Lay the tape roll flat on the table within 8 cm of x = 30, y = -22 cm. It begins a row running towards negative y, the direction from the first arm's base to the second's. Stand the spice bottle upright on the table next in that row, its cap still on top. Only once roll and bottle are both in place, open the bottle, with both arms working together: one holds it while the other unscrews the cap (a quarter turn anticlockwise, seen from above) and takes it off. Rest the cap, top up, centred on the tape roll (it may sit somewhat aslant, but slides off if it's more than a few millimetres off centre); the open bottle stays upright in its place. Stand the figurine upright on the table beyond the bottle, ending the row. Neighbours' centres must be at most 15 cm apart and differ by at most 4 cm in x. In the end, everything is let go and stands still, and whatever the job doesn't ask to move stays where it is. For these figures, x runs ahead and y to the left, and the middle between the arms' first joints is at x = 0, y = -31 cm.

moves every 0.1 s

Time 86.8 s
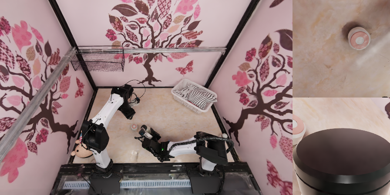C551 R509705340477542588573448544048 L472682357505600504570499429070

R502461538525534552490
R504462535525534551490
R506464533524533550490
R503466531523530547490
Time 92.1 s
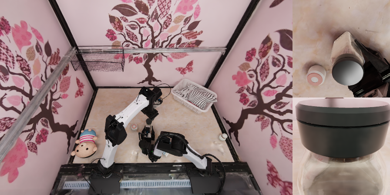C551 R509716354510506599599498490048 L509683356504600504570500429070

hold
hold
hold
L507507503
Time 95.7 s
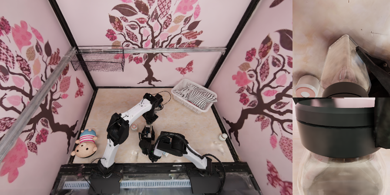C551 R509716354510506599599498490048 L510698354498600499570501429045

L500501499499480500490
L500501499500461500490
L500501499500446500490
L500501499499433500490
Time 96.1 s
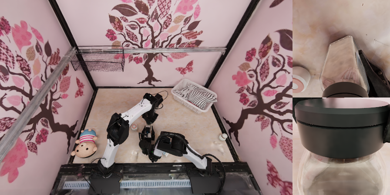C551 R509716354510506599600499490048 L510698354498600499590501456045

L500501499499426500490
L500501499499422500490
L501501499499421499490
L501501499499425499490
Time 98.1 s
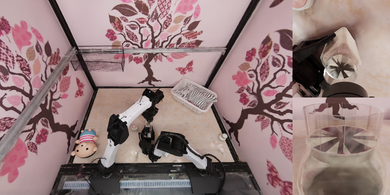C551 R508716354509506599600497491048 L510688354500600501561499579045

L498507500
L499506500
L499504501
hold
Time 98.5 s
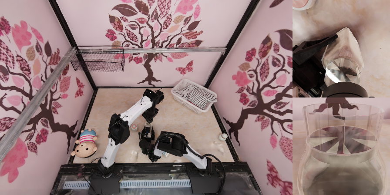C551 R508716354509506599600498491048 L510690354498600498561502579045

hold
hold
hold
hold
R501500500500501500514
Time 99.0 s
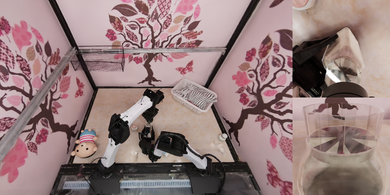C551 R509716354510506599599498490048 L510690354499600498561502579045

R501500500500501500506
R500501500500500500535 L498496500500502500490
R500503500499499498527 L496493500500503500490
R500505493498498497516 L491486501501508500490
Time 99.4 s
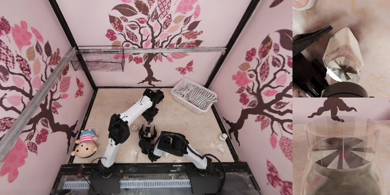C551 R508714354511505599599501489082 L510689354499600498563502578045

R500503486497497497500 L486482502501513499490
R498505470492492494500 L473486505502517499490
R499508456487487490500 L463490507504519498490
R495509448476477484500 L455496508506519497490
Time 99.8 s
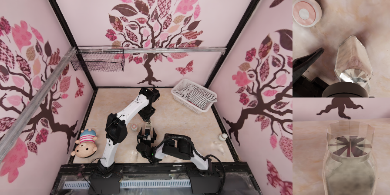C551 R505710345502510599600501498082 L501688355498600496573504568045

R491513446467469479500 L456498511509518495490
R492509449463466478500 L465509515511517494490
R494508449463465478500 L472519517511515495490
R496505456470470482500 L479533513509514496490
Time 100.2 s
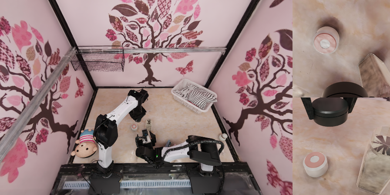C551 R499700331472537589595499530082 L488694356500600499581501558045

R495501462476475486500 L483542509507513497490
R495502474484483490500 L486540503505511498490
R494499483490489494500 L487535501503509499490
R496503490494493495500 L491521501503506499490
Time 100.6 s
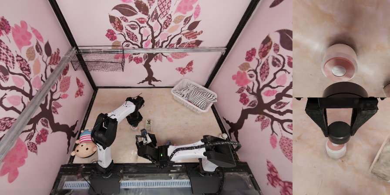C551 R497696324461550578590501544082 L482708353498600496587504550045

R498507493496495495500 L492513500503503499490
R499508494497496496500 L495506501503501499490
R499507495498497496500 L496501501503500499490
R499506496498497497500 L498498502504500499490
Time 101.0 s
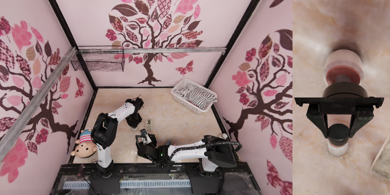C551 R497696323461552576589500546082 L481711353498600496588504548045

R499506496498497497500 L497498502503500499490
R498505497498497497500 L497498501503500499490
R499503498 L497497501503500499490
R499502499 L497497501
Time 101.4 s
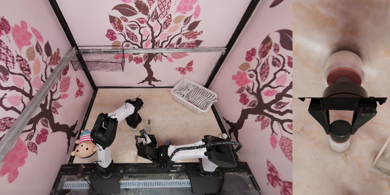C551 R497697323460554574588499548082 L480712353498600496588503548045

L499496502
L499497502
hold
hold
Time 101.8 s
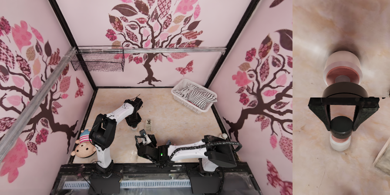C551 R497698322460554574587499548082 L480711354500600499588501548045

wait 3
L500502502
L500503505501500500490
L499506505
L499509504
L499511501
L499511500
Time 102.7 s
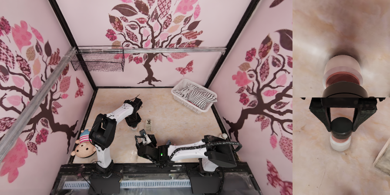C551 R497698322460554574587499548082 L480712354500600499588500548045

L499510500499500501490
L499508500
L499506500
L499506500
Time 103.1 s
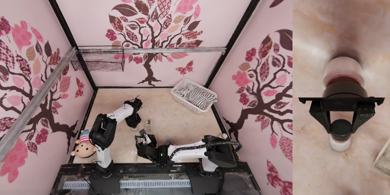C551 R497698322460554574587499548082 L480713354500600500588500548045

L499505500
L499505500
L499505500
L499505500
L499505500
L499505500
L500504499
L500503499
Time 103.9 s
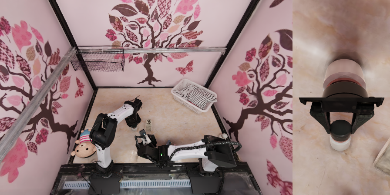C551 R497698322460554574587499548082 L480714354499600499588501548045

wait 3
L501501500
L501502501
L501503501
L501503501
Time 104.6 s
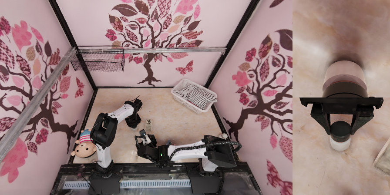C551 R497698322460554574587499548082 L480715354499600499588501548045

L501502500
L501503500
L501503499
L501503499
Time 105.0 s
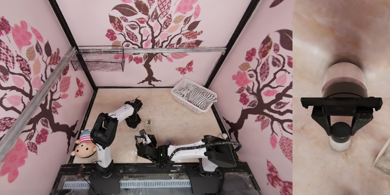C551 R497698322460554574587499548082 L480716354499600499588501548045

L501502499
hold
hold
hold
R515511494495493490500 L501500499500500500514
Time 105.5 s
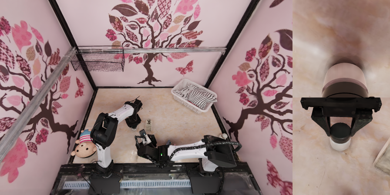C551 R497698322460554574587498549082 L480716354499600499588501548045

R531522487488485479500 L501500499500500500509
R559520488483481473500 L501500499500500500538
R583514493480480471500 L500499500500500500528
R596507495479479472500 L500495500500500500516
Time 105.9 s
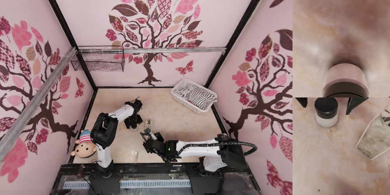C551 R512699324464570561580489559082 L479716354499600499588501548082

R596506493478477473500 L500491500
R594509489477475473500 L497474494497500501500
R593512487477473473500 L494457488494500503500
R591511486477473474500 L488437489496502501500
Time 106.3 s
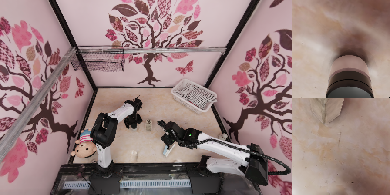C551 R541695330473585546570484570082 L479712353497600495588505548083

R588507487478474475500 L482424490499505500500
R584500490479475478500 L468431486501504499500
R580494494480476480500 L457442483502501499500
R580495495480477480500 L461462483501499499500
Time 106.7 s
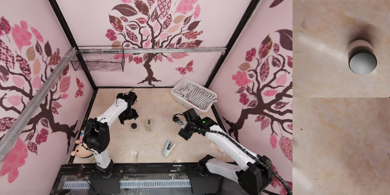C551 R568693335489594532560480577082 L472695352499600498588502547083

R580500494478478479500 L471475487501499499500
R581503492478478479500 L485487490
R583503492478480479500 L492492492
R584503491479480479500 L496492494
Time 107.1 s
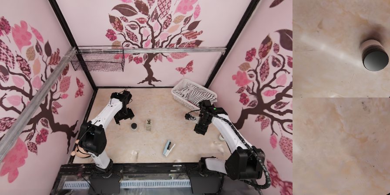C551 R600692340511598515547482586082 L466691350499600498588502548083

R585504491478481478500 L497492495
R583507487478483480500 L497492495
R580509484478485482500 L497492496
R567509482480489486500 L497492496
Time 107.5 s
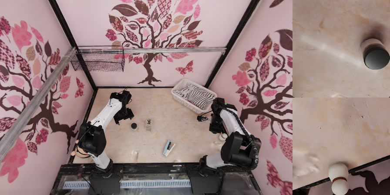C551 R624694341529596502538487592082 L465690350499600498588502548083

R555509483482492490500 L499495497
R534507485486494495500 L500497499
R520506486489497498500
R507504487492497501500
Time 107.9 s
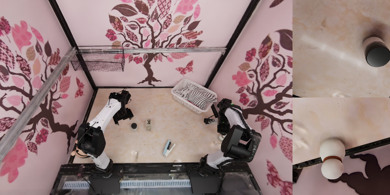C551 R640696338538592492534494594082 L465689349499600498588502548083

R500502488494498502500
R497502489494498502500
R496502489494498503500
R495502489494498503500
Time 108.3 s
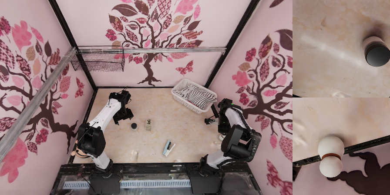C551 R641696338539592491533495594082 L465689349500600498588501548083

R495502489494499503500
R495503489495499503500
R496502490496500503500
R497502493497500502500
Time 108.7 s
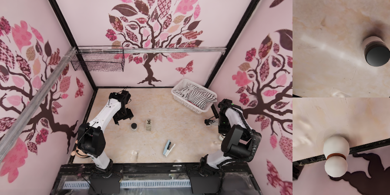C551 R641696337538592489532498595082 L465689349500600498588501548083

R497502495
R497502498
R498502499
R498502499
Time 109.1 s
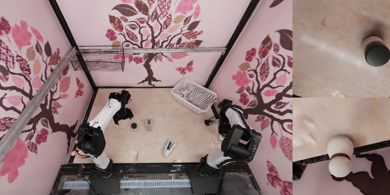C551 R640697336537592487532500595082 L465688349500600498588501548083

R498502500
R498502500
R499502500
R499501499
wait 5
R508507509504498498500
R517514517508496496500
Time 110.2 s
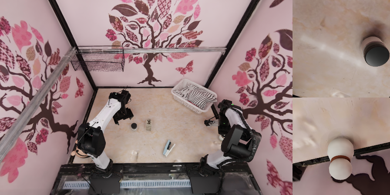C551 R641698336537592488532499595082 L465688349500600498588501548083

R521526512507497496500
R523534506505498497500
R521538500502499498500
R519537499501499499500
